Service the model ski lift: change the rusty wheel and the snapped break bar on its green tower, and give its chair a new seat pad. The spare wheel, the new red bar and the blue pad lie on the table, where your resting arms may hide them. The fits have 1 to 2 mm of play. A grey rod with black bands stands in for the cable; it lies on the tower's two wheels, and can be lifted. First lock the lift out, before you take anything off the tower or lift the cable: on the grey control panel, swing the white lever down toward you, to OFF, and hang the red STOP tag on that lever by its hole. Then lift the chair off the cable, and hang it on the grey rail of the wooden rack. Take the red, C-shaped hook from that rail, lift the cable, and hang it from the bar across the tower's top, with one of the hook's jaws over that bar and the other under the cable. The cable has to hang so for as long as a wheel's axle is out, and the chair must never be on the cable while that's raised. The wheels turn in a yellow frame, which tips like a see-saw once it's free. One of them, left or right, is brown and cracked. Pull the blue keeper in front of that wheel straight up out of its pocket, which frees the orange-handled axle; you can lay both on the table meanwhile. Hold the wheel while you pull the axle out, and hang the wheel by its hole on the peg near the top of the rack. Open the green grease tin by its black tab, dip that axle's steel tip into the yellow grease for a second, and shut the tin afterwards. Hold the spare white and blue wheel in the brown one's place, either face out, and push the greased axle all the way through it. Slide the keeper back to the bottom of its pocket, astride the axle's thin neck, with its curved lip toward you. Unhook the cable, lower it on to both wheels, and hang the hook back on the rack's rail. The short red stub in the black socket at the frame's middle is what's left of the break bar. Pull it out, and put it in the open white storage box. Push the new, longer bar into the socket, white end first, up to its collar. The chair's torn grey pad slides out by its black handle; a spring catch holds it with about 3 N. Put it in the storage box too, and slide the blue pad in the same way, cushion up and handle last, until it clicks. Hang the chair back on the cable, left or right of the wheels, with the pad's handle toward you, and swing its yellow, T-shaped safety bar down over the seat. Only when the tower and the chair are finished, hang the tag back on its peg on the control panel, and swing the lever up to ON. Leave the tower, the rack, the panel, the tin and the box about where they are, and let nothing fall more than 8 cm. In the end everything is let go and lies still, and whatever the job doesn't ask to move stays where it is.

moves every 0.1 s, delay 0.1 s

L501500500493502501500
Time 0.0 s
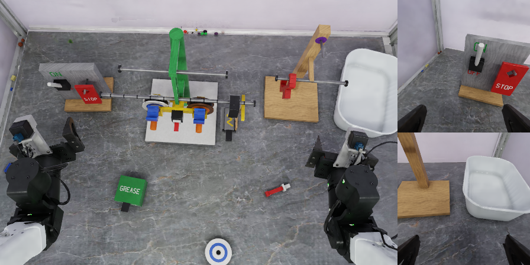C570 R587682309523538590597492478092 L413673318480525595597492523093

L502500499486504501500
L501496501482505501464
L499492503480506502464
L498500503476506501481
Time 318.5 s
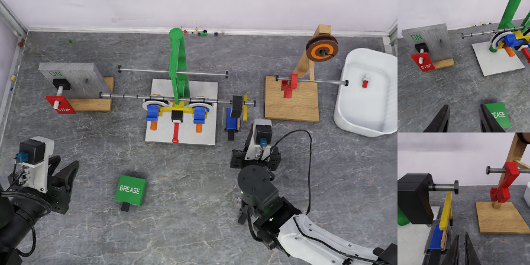C570 R534669317508519598600500492005 L436653291523555580596500472036

R492486511505498504500
R494495503502498502500
R498502499499498500500
R498502499
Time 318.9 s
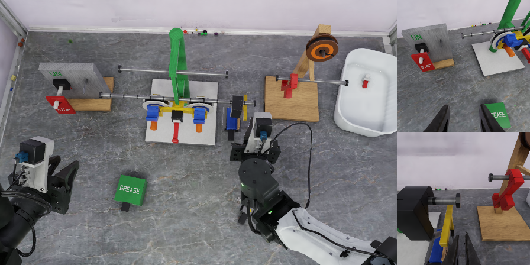C570 R534669319507519598600500493005 L436653291523555580596500472036

hold
R498498501
R497496501
R498496501
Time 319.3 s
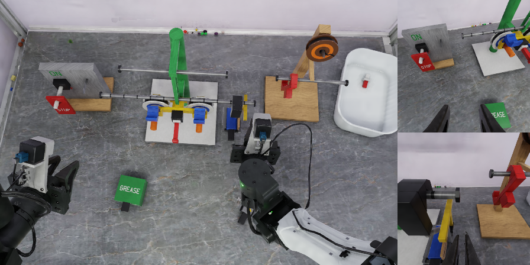C570 R534670318507521598600499494005 L436653291523555580596500472036

R497496501
R497495501
R497495501
R497495501
R497495501
R497495501
R498495501
R497495501
R498495501
R498495501
R498495501
R498495501
R498495501
R498495501
R498495501
R498495501
R499495501
R499495501
R499495501
R499495501
R490492501503501503500
R482488501503502504500
R478489501503503504500
R477494500502502503500
R482505498
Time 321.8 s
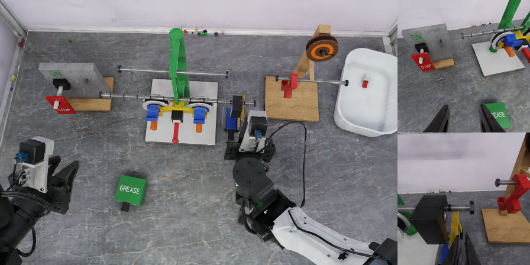C570 R528665319505517598600504494005 L436653291523555580596500472036

R485510498498503499500
R483510499498502499500
R480509499
R480510500
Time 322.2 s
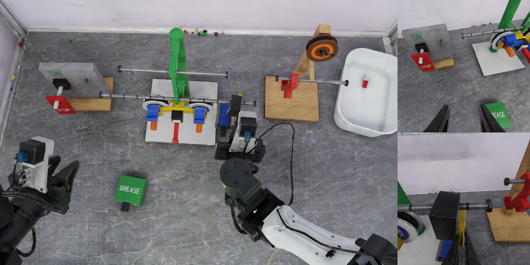C570 R524667319507517598600503492004 L436653291523555580596500472036

R480511500
R480509503500500501500
R481507506501500503500
R485507508502501503500
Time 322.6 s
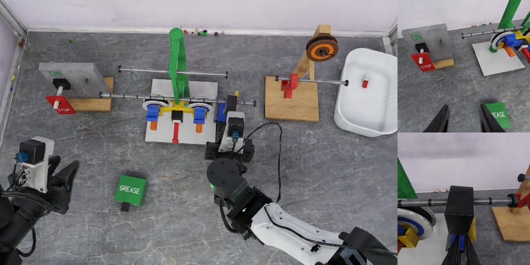C570 R519669320506518598600503493004 L436653291523555580596500472036

R488507508502501503500
R490509507502501503500
R492511506
R493513505
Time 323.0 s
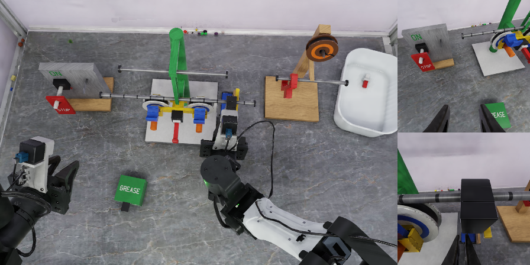C570 R517672322506517598600504493004 L436653291523555580596500472036

R494514505500501501500
R495510504
R496505503
R496502502
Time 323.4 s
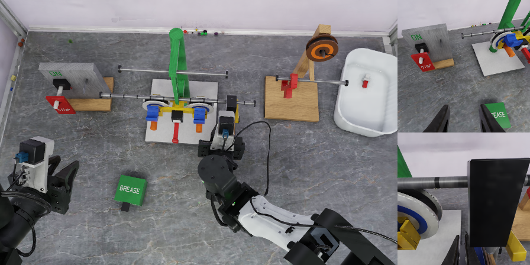C570 R516675323506517598600503493004 L436653291523555580596500472036

R497502501
R501499491500502501500
R505496481
R506495472499503500500
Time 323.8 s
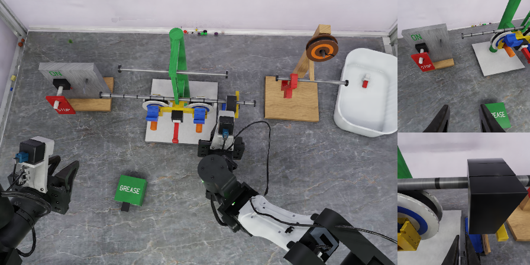C570 R516676322507518598600503493004 L436653291523555580596500472036

R505493467
R501490468
R502493468500502500500
R503495472
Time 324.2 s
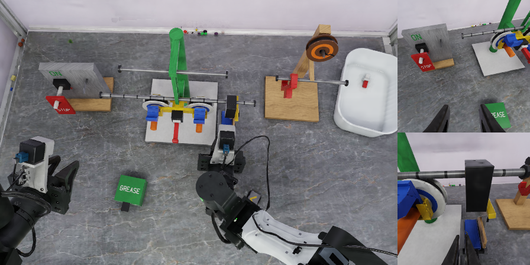C570 R515673312506518598600504494004 L436653291523555580596500472036

R503495476500501500500
R504496485
R504498491
R505506498499502498500
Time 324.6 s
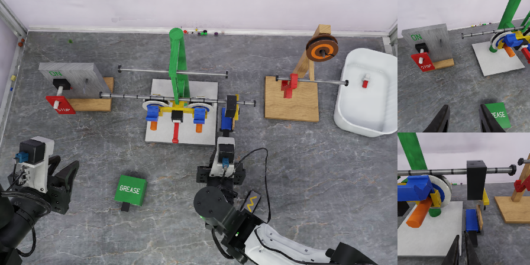C570 R515672307505518598600504494004 L436653291523555580596500472036

R506512502498502496500
R505512502498502496500
R504512500498501496500
R503511500498501496500
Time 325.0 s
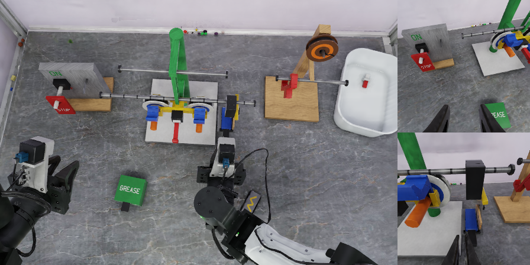C570 R515672307505518598600503494004 L436653291523555580596500472036

R503510500498501496500
R503510500498501496500
R503510500498501496500
R503510500498501496500
R503510499498501496500
R502509499498501497500
R502507499
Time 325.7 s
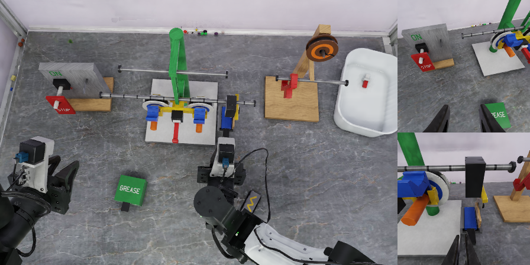C570 R516673308506519598600502494004 L436653291523555580596500472036

R502505499
R502505499
R502505499
R502505500
R502504500
R502504500
R502504499
R502504499
R502504499
R502504499
R502504499
R502504499
R502504499
R502504499
R502504499
R502503499
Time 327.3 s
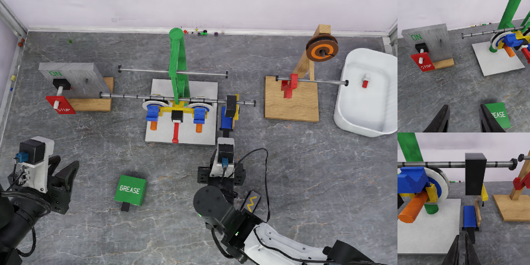C570 R516674307506519598600501494004 L436653291523555581596500472036

R501502500
hold
hold
hold
